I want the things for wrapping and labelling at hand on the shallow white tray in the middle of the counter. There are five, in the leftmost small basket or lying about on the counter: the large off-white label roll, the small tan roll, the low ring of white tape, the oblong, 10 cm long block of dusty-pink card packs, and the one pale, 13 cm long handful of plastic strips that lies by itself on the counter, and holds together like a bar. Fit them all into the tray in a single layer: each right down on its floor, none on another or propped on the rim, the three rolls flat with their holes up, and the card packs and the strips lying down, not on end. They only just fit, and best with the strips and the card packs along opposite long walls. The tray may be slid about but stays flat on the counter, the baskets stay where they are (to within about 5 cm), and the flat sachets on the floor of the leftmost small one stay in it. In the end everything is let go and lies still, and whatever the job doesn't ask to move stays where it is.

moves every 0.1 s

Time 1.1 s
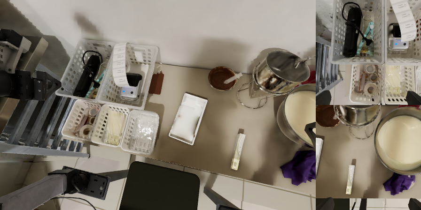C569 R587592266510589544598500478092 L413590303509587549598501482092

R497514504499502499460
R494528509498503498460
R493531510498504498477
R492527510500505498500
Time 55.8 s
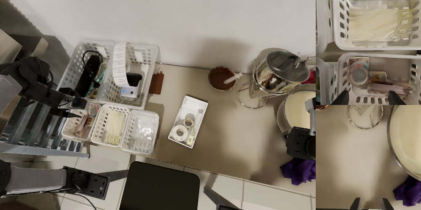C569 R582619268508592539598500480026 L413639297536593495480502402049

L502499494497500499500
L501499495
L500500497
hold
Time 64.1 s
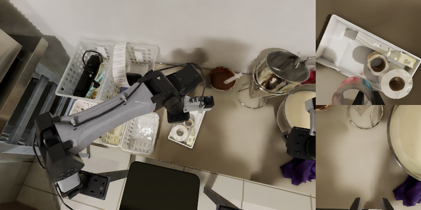C569 R582619268508592539598500480026 L512642292530596499505498400012

L542491515503499494500
L548492519503499493500
L540493514503500494500
L530497509503500495500
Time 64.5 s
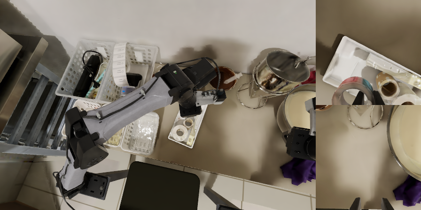C569 R582619268508592539598500480026 L522645298531595500507498400012

L524498507503501494500
L524499508504501493500
L524499509504501492500
L525496510504501492500
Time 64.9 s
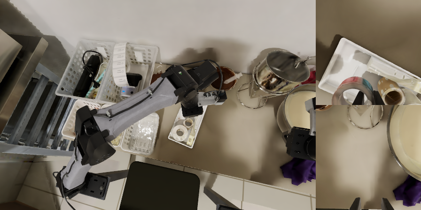C569 R582619268508592539598500480026 L523649298528596499508496400012

L525492510505501491500
L525490511505501490500
L523490510505501491500
L525491511505501490500
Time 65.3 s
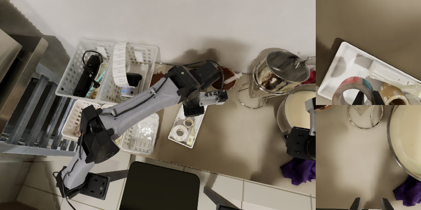C569 R582619268508592539598500480026 L525651299528596499508497400012

L525491511506501490500
L523489510505501490500
L523486510506501490500
L523485510506501490500
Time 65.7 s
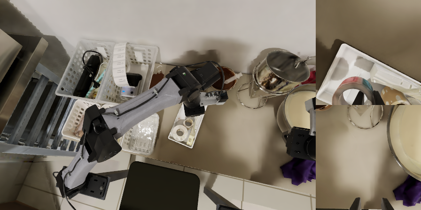C569 R582619268508592539598500480026 L525653300528596499508496400012

L523484509506501490500
L522484509506501490500
L521485509506501490500
L519487508505501491500
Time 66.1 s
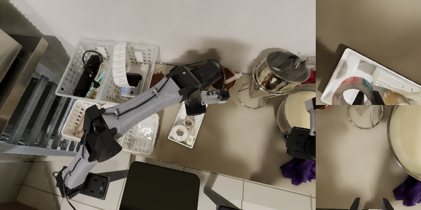C569 R582619268508592539598500480026 L527651301531595501508498400012

L516489506504501493500
L512491503503501494500
L507495501501501497500
L503500498
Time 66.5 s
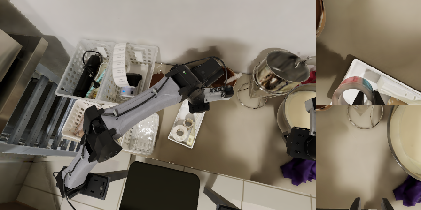C569 R582619268508592539598500480026 L531649303537593504508502400012

L500501497
L499502497
L499503497
L498503497
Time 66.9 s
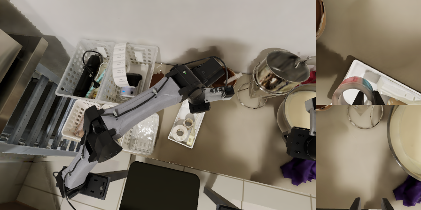C569 R582619268508592539598500480026 L531649303537593504508502400012

L498503497
L499501497
L499501498
L499501498
L498500498
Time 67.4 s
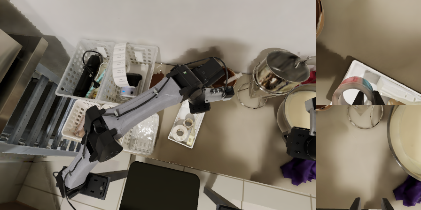C569 R582619268508592539598500480026 L531649303536593504508501400012

L498500498
L498499499
L499499499
hold
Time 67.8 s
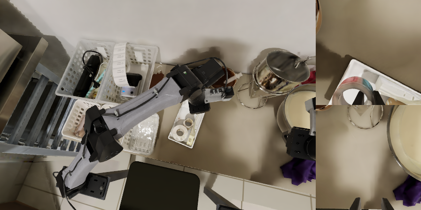C569 R582619268508592539598500480026 L531649302536593503507500400012

hold
hold
L496509502
L493518503499500501500
L494517503
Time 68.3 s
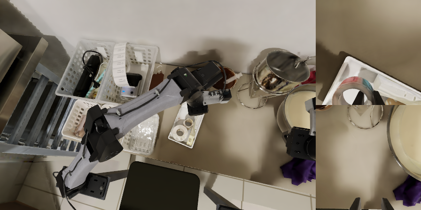C569 R582619268508592539598500480026 L529654301533594500507498400012

L499505505
L504498506503500497500
L503498506503500497500
L502498506502500497500
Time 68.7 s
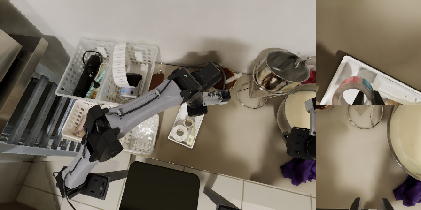C569 R582619268508592539598500480026 L529655301533594500507498400012

L501498506502500498500
L501497505
L501495505
L502502505502500497500
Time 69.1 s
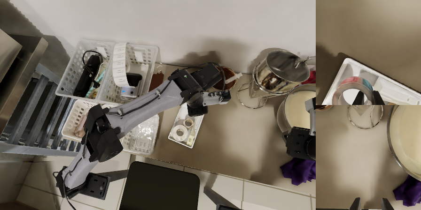C569 R582619268508592539598500480026 L530655301534594501507499400012

L503509506503500497500
L502514505502500497500
L504510506503500497500
L504506505502499497500
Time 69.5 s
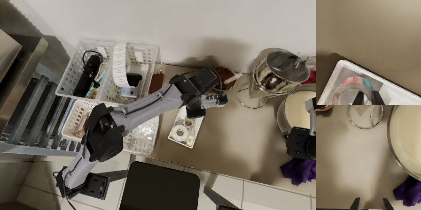C569 R582619268508592539598500480026 L530662302534594501507499400012

L502505504
L500505502501499499500
L499503501
L499501501500499500514
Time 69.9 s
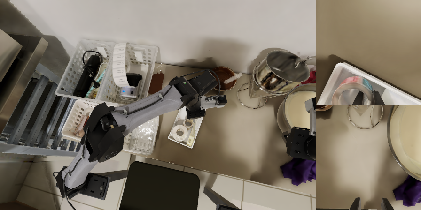C569 R582619268508592539598500480026 L530664302535594502507499400014

L499501501500499500507
L499501502
L498502501
L498501501
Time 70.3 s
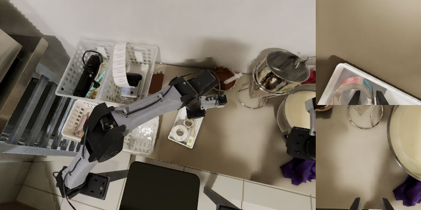C569 R582619268508592539598500480026 L530664302536593502506500400019

L498501501
L498501501
L495489500499499503500
L492478498498499505500
L491459500500495503500
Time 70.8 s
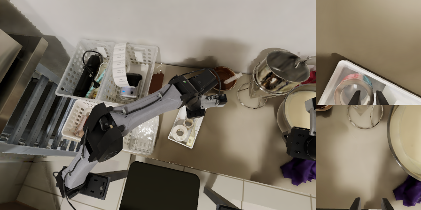C569 R582619268508592539598500480026 L530661302535594502507499400019

L490446502502492501500
L471447495502486501518
L457442491503482500518
L449448489503482501509
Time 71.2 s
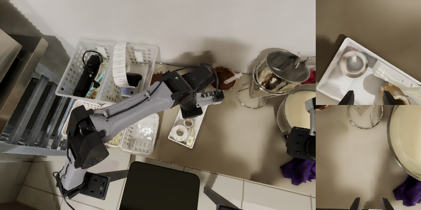C569 R582619268508592539598500480026 L521649298533594504516498401036

L455458493504483500500
L460474495503484501500
L471489497501487502500
L471489497501488502500
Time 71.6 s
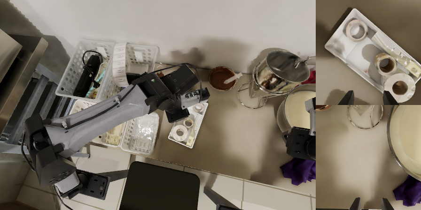C569 R582619268508592539598500480026 L509642294531595507528498404036

L468484496502487502500
L459480492502486502500
L470479496503489501500
L468479495503488501500
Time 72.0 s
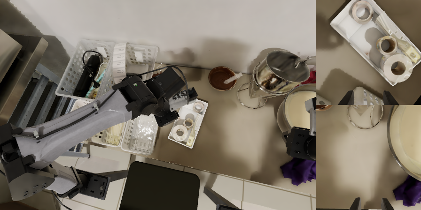C569 R582619268508592539598500480026 L500637292530595510537498407036

L464484493502488503500
L454486488500486504500
L464485493501488503500
L462486493501488503500
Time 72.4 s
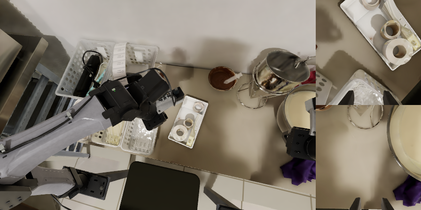C569 R582619268508592539598500480026 L490633289529595513546498411036

L458489492500487504500
L449492489499486505500
L461491492500488504500
L460493493500489504500
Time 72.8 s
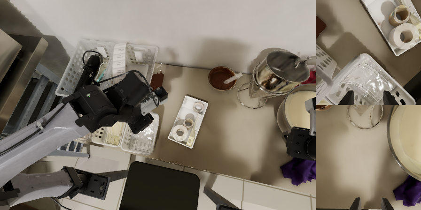C569 R582619268508592539598500480026 L479630286527595516555498416036

L457497493500488505500
L448500492499486506500
L459498493499489505500
L460497493499489505500
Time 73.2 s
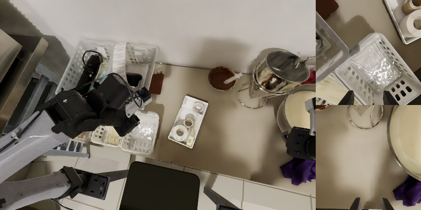C569 R582619268508592539598500480026 L468630285525595518563498423036

L457500492499489505500
L448502490498487506500
L458500491498490505500
L459499491498490505500
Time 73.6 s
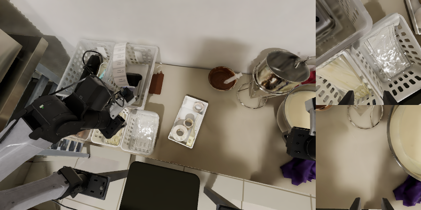C569 R582619268508592539598500480026 L457629284522595520571498430036

L457501491498490505500
L449502488497488505500
L461500488497492505500
L462500489497493504500
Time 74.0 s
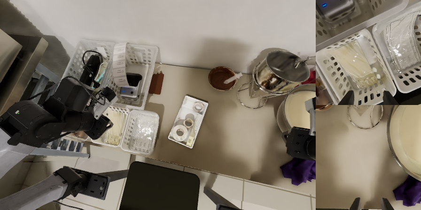C569 R582619268508592539598500480026 L445629283519596522580498440036

L459502491497493504500
L451503491496491504500
L452500492497492503500
L456500495497494503500
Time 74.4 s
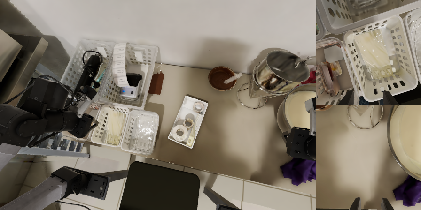C569 R582619268508592539598500480026 L430629284514596525588500452036

L457501498497494502500
L472502496496498502500
L473503497496498501500
L471505499496498501500
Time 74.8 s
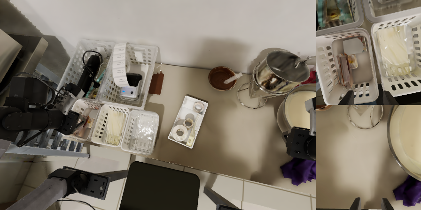C569 R582619268508592539598500480026 L418629286510596527592501461036

L465506502496495500500
L474506501496497500500
L484510500497500500500
L490513500498501500500
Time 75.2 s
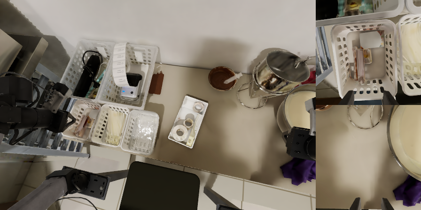C569 R582619268508592539598500480026 L408631287507597525595501468036

L490516500
L491515501498501499500
L493512502
L495510503499501499500
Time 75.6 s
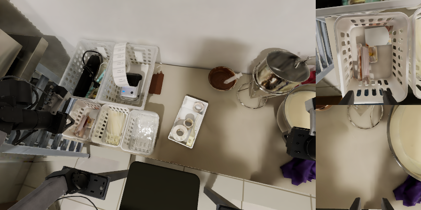C569 R582619268508592539598500480026 L405635287507597524595501470036

L497509502
L497509502
L496509501499500499500
L496508501
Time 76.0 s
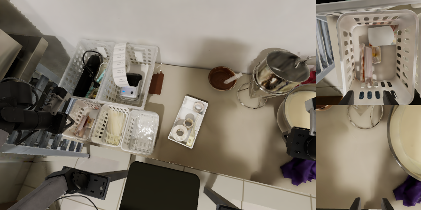C569 R582619268508592539598500480026 L403637287506597524596501471036

L499506501
L501504501
L502503501
L502503500
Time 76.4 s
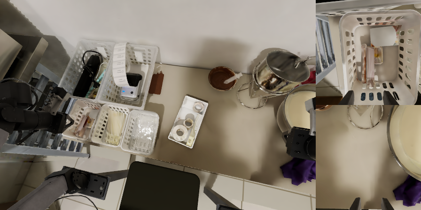C569 R582619268508592539598500480026 L402638287506597524596501471036

L502503500
L502502500
L501501499
hold
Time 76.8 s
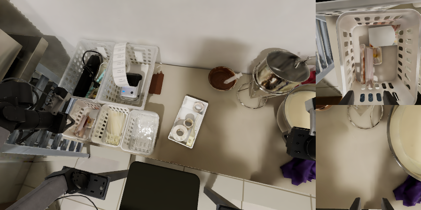C569 R582619268508592539598500480026 L403638287507597523595500470036

hold
hold
L496510505502498505500
L491520511505496509500
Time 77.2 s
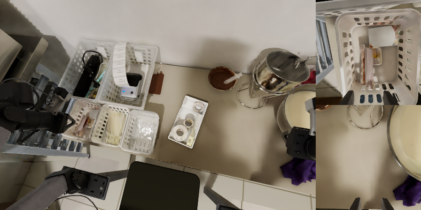C569 R582619268508592539598500480026 L403640287507597523595500470036

L491530511506494511500
L491531512507492513500
L493527508505492511500
L493520506504493508500
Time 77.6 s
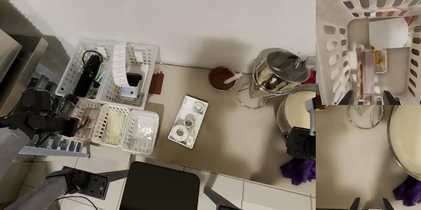C569 R582619268508592539598500480026 L403653286501597523596506472036

L493515505503493506500
L494509505502495505500
L495504505502496505500
L495500505502497505500
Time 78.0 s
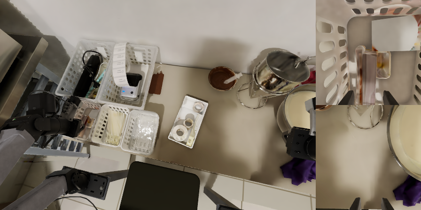C569 R582619268508592539598500480026 L403656287499597524596507474036

L495499504502497504500
L495499502501497504500
L495499502501497504500
L496499501501497504500
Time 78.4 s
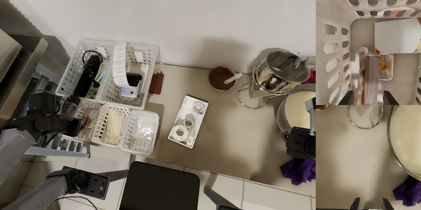C569 R582619268508592539598500480026 L402656287496597524597510476036

L496503503502498503500
L497507504502499502500
L498509504
L499509504
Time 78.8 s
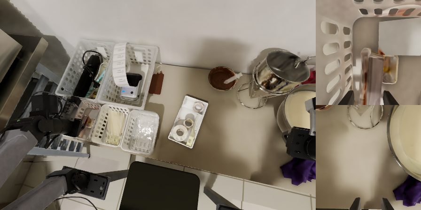C569 R582619268508592539598500480026 L401658288494597525597512477036

L499508503
L500507502
L500507500500500499500
L500508499
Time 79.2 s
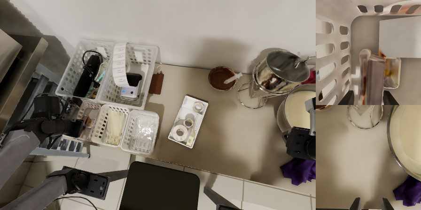C569 R582619268508592539598500480026 L401660287494596526597512477036

L501507499
L501504500
hold
L500501501499500499495
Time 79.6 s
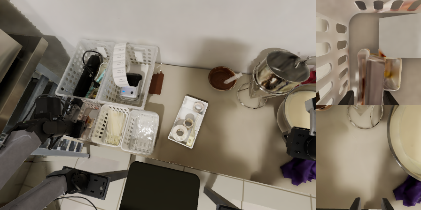C569 R582619268508592539598500480026 L401662287494597525597512477035

L501501500499500499495
L501501500499500499490
L500499501500500499490
L500499501500500500491
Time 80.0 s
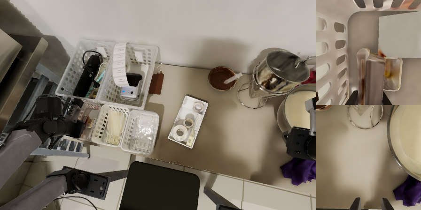C569 R582619268508592539598500480026 L401662287494597525597512477024

L500499501500500500495
hold
hold
hold
L500499501500500500507
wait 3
L501488498498500500500
L502478494495500499500
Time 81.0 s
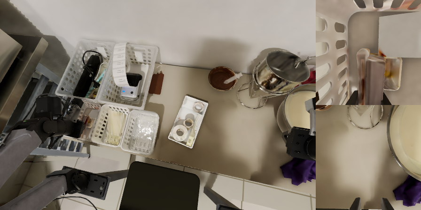C569 R582619268508592539598500480026 L401661287494597524597512477023

L503464490494500499500
L505456485493500499500
L508444484494501500500
L511437485496502500500
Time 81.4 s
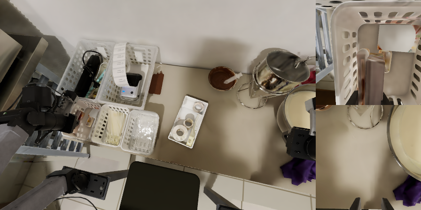C569 R582619268508592539598500480026 L402646289495597523597511477023

L523449486498502500500
L533467485499501500500
L538481483498501501500
L537489484498498500500
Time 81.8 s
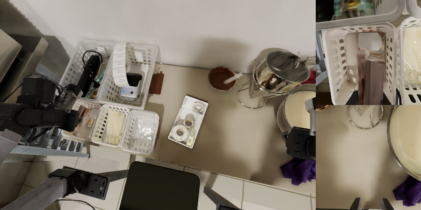C569 R582619268508592539598500480026 L414635288497597524595511470023

L536491487500496500500
L537493488501496500500
L525494491501495500500
L524495492501495500500
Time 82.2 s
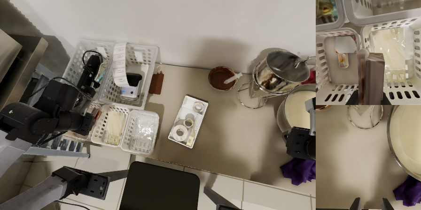C569 R582619268508592539598500480026 L427634286499597525594509468023

L527496493501495500500
L536497491
L525496494501496500500
L524496495501495500500
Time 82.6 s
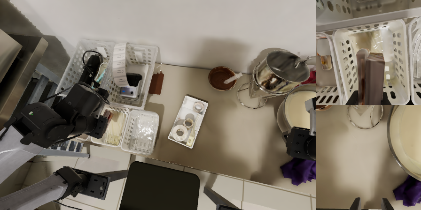C569 R582619268508592539598500480026 L439634283500597524594508467023

L527496494501496500500
L537496493
L526497494
L525496495501497500500
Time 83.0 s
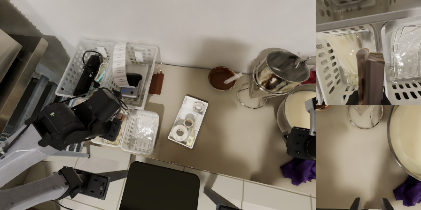C569 R582619268508592539598500480026 L450634281501597523594507467023

L528496495501497500500
L537495494
L527497495
L525497496502498500500
